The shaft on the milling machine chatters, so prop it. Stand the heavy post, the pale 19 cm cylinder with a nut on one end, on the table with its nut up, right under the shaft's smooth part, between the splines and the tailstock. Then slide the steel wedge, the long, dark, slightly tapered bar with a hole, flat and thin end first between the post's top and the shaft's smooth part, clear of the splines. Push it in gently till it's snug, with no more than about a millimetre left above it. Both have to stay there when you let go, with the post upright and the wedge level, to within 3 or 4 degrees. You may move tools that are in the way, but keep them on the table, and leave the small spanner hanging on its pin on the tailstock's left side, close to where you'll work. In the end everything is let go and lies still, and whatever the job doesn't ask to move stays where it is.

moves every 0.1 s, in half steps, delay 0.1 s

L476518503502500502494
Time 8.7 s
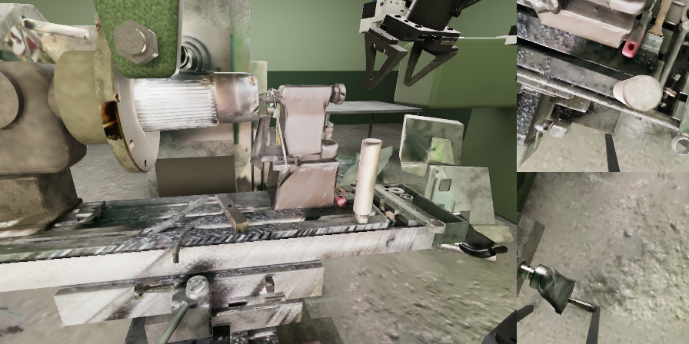C520 R676501435478589541587499550094 L556501371480589540588499547094

L452534506506502502494
L436546510508502504500
L427544516514506506494
L425542526518510511494
L425540530518512511500
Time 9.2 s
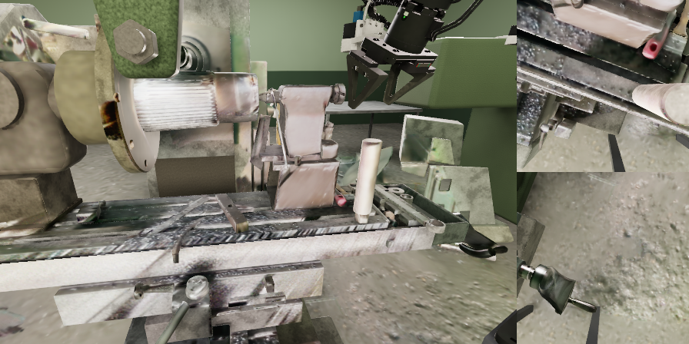C520 R676501435478589541587499550094 L548510370479590539587498550085

L425540532520512511494
L423540531520514511494
L425538528520512511500
L423540527520512513495
L423540527520512513495
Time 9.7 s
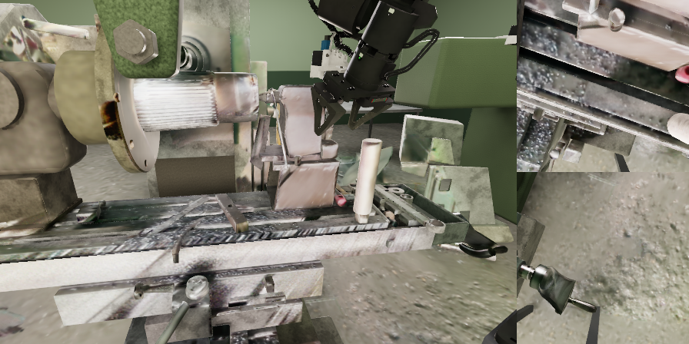C520 R676501435478589541587499550094 L534521371478587545588498548077

L425540526520512513500
L423540525520512513494
L423542523520512513494
L425540524520512513500
L425542522522512513494
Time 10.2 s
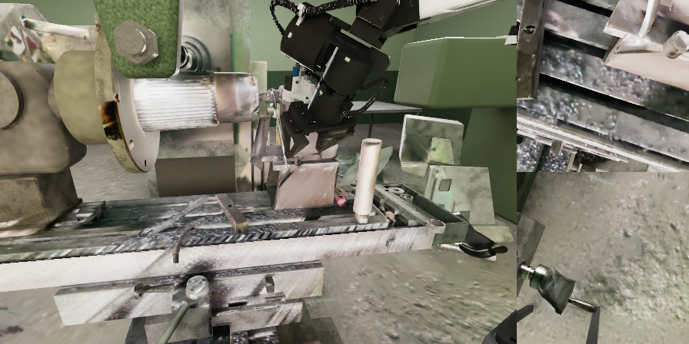C520 R676501435478589541587499550094 L520532373476583551589498546068

L425542522522512515494
L425542520522510515500
L425542520520510515494
L425542520520510515494
L431538518520510513500
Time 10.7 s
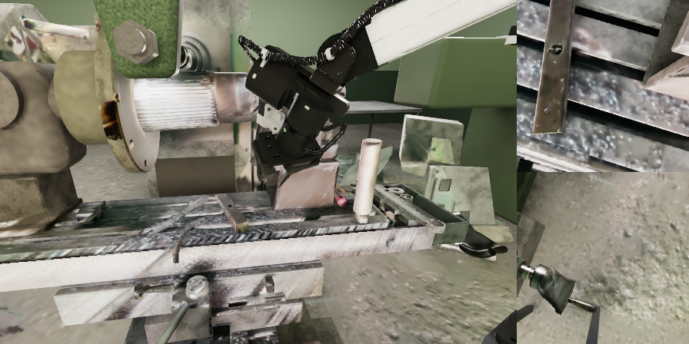C520 R676501435478589541587499550094 L507544374474578557590498544059

L449524516518510513500
L455514515516510513494
L459508517516510513494
L461512515514508508500
L464512511514508508500
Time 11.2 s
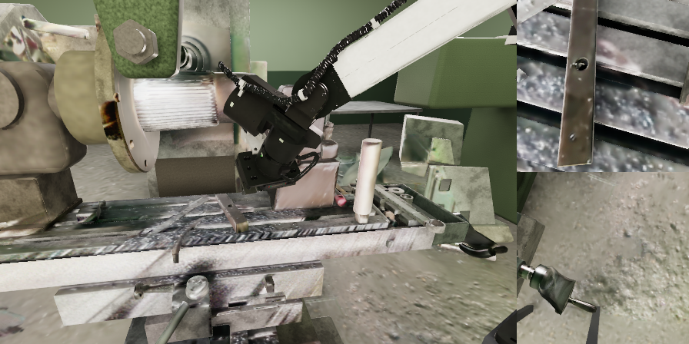C520 R676501435478589541587499550094 L498552375472573562591499542052

L466502511512508508500
L468494513512506510500
L470490513512506510500
L470490513512506510500
L468490511512506508500
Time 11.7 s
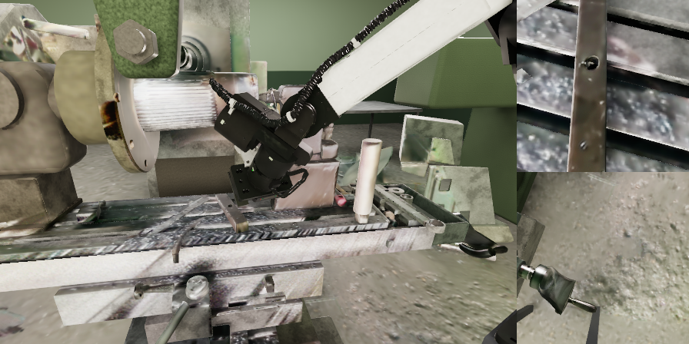C520 R676501435478589541587499550094 L495556375472572564591499541052

L470492511512506508500
L474486511510506508500
L480482511510506508500
L482480511510506508500
L482480511510506508500
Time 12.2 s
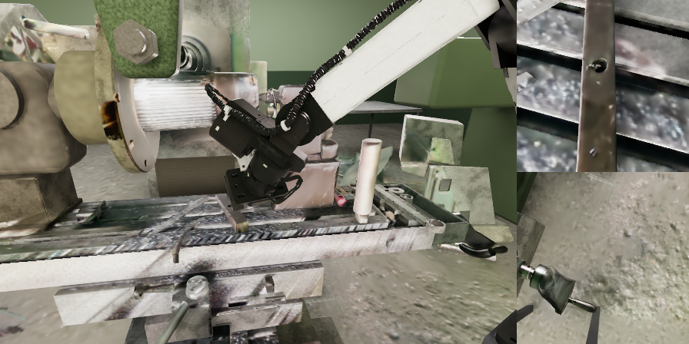C520 R676501435478589541587499550094 L493558375472571565591499541052

L484480509508506506500
L484482509508504506500
L486486508506504504500
L494492504
L498498502
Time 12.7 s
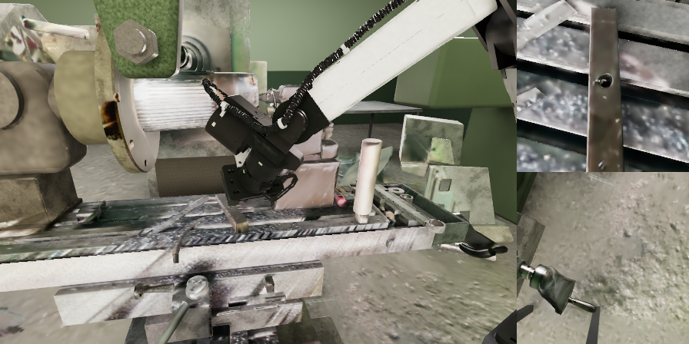C520 R676501435478589541587499550094 L491556376471568567592500539052

hold
hold
hold
L491520522
L483538543
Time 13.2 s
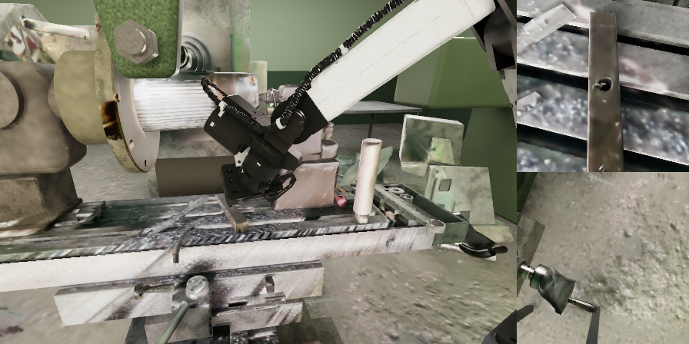C520 R676501435478589541587499550094 L491555377472567568592500538052

L482544547
L484548555500496500494
L482538553500494502494
L474532551500492504500
L477520535500492504500
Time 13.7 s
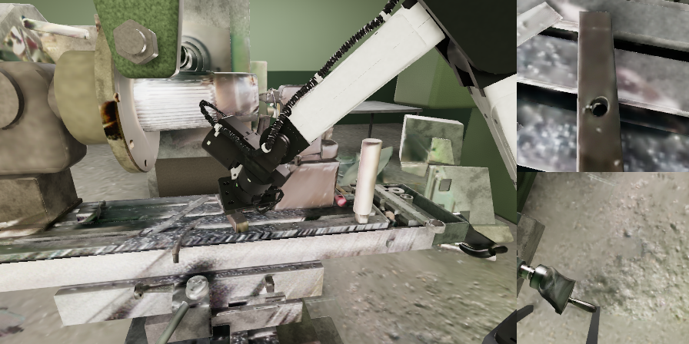C520 R676501435478589541587499550094 L488565385474567569593499536047

L481518527500492502500
L483516523498492502500
L483518523498492502500
L489520524498492500500
L493520520498492500495
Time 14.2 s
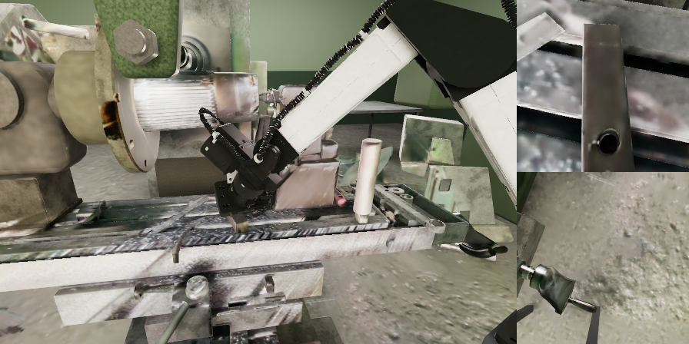C520 R676501435478589541587499550094 L485569390473566570593500536047

L491518516498492500495
L491516516498494500500
L489516516498494500500
L491514516498494500500
L496510514498494500500
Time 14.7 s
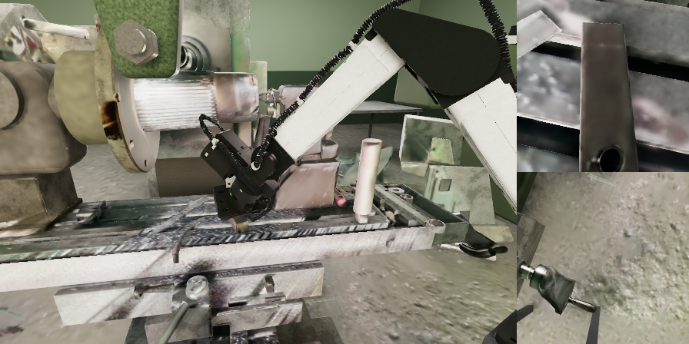C520 R676501435478589541587499550094 L484572392472566570593500537042

L498506510498494500500
L498504508498494500500
L498504508496494500500
L500506506496494498500
L500504506498494498500
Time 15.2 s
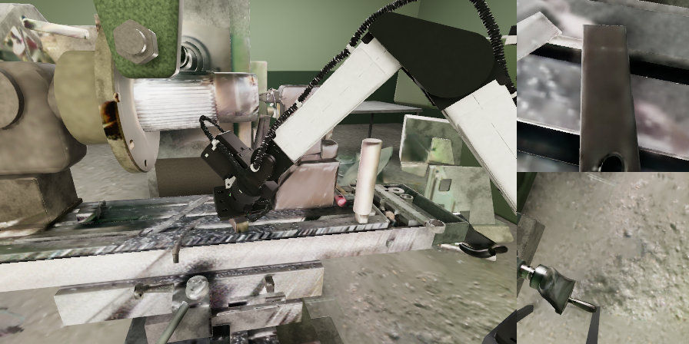C520 R676501435478589541587499550094 L484572393471566569593501537042

L500504502
L498504498
L500504498
hold
hold
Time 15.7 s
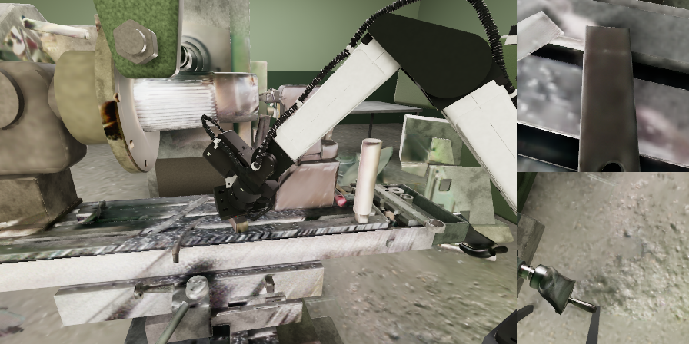C520 R676501435478589541587499550094 L484573393470567568592500540042

hold
hold
L502502498500502500460
L502502498500502500460
L504502500500502500472
L504502500500502500472
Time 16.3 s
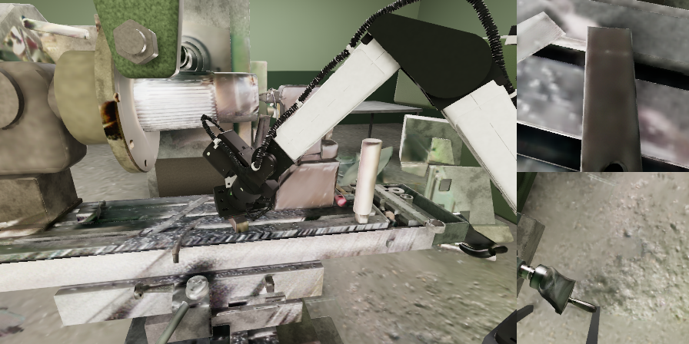C520 R676501435478589541587499550094 L484573393470567568592501540028

L504502500500502500472
L494472506504502508490
L484442513510504514490
L476420513513508520490
L465400515517510525490
L456404497515520525490
L450406484515530523490
L441412470513536522490
L441416462513538522490
L465434475511532516490
L490450494512526510490
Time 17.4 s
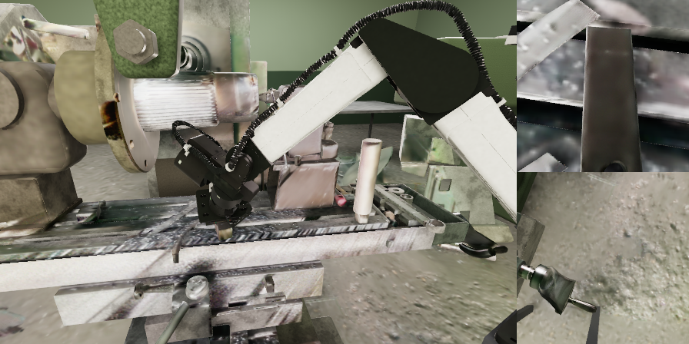C520 R676501435478589541587499550094 L475572384477568570596503529028

L508462508510520506490
L511468516510516504490
L510476514508512502490
L510480512506510500490
L510486510506510498490
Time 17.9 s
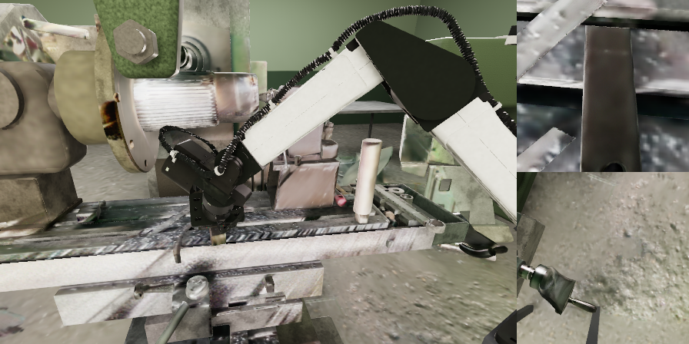C520 R676501435478589541587499550094 L475573383479568571597503526028

L512492510504510498490
L514496508504508496490
L514502506502508494490
L514504506502508494490
L514504506502508494490
L516504507502508494490
L514504506502508494490
L514504506502508494490
L514504506502506496490
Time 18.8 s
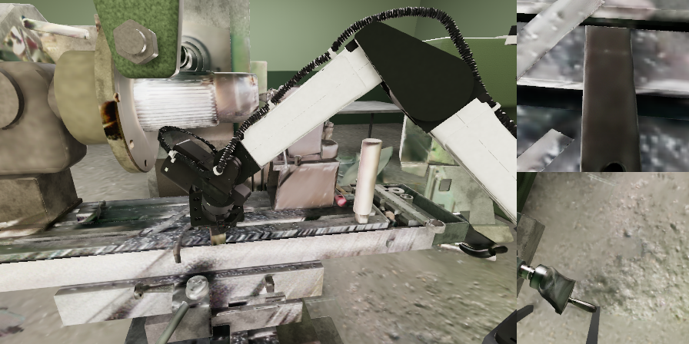C520 R676501435478589541587499550094 L475573383480568571597503525028

L514502504502504496490
L514504504
L512504502
L512504502
L512504502
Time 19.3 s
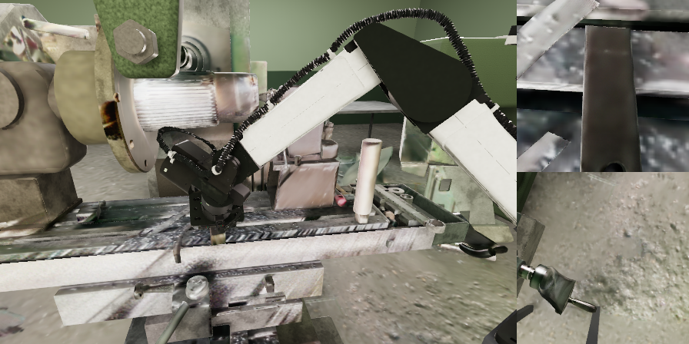C520 R676501435478589541587499550094 L476573383481567571597503523028

L510504502
L508504502
L508504500
L506504500
L506502500
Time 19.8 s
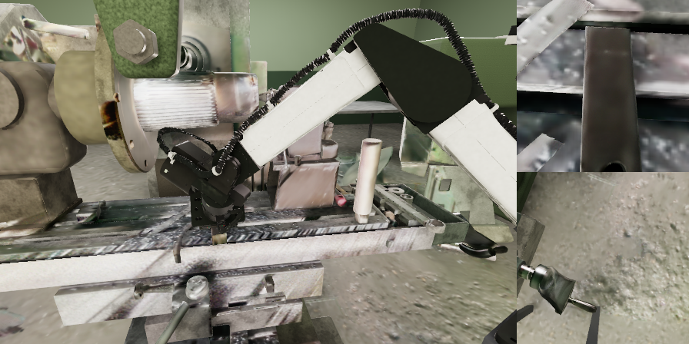C520 R676501435478589541587499550094 L477573384483567572598502522028

hold
hold
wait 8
L500502498498498500514
L500502498498498500511
L500504498498498498510
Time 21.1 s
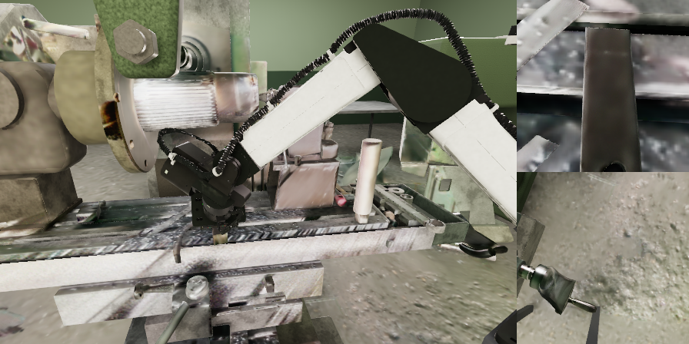C520 R676501435478589541587499550094 L478574384484567573598500521039

L488492498
L488490498
L488490498
L495460482
L499430468
L509414462500494496506
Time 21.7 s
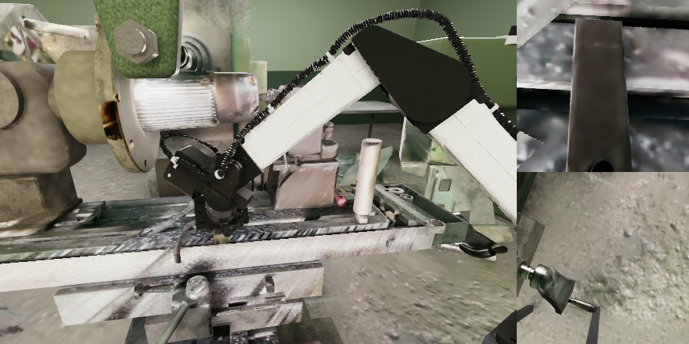C520 R676501435478589541587499550094 L479574384485567573598499522039

L521398463500490490506
L529396469505484480506
L539408477507478470500
L549430484507474462500
L555448484507470456500
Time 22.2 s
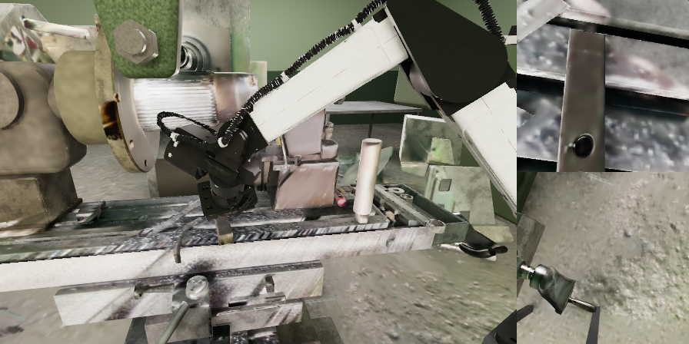C520 R676501435478589541587499550094 L484564380489570571595485529047

L557454486508470454500
L552452488507470456500
L550448490509470458505
L552450492509470458505
L552452494509470456505
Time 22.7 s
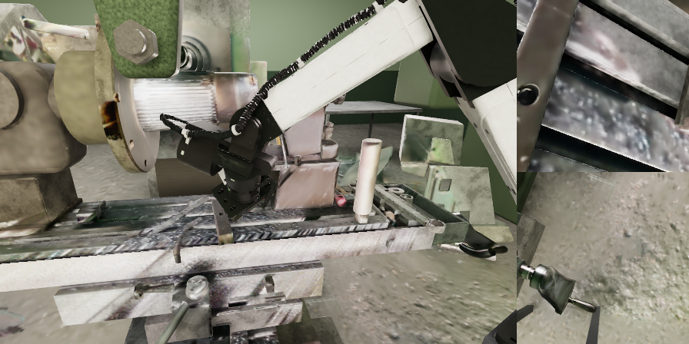C520 R676501435478589541587499550094 L494561378498571571579458545050

L554454496509470456500
L554456498509472456500
L556458500509472456500
L554458502509472458500
L554458500509472458500
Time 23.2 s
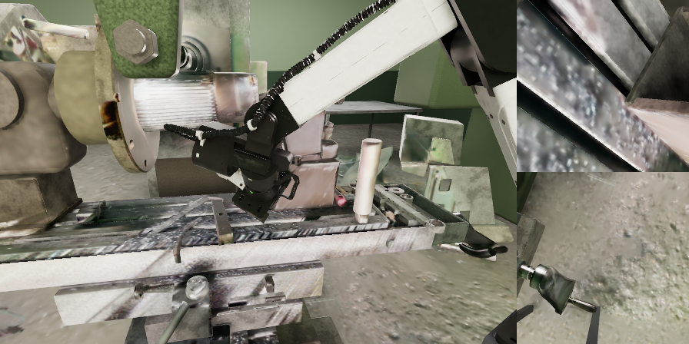C520 R676501435478589541587499550094 L504559377506568573552436556053

L554458500509472458505
L552458500509474458505
L552460500509474456500
L552460502509474456500
L554462500509474456500
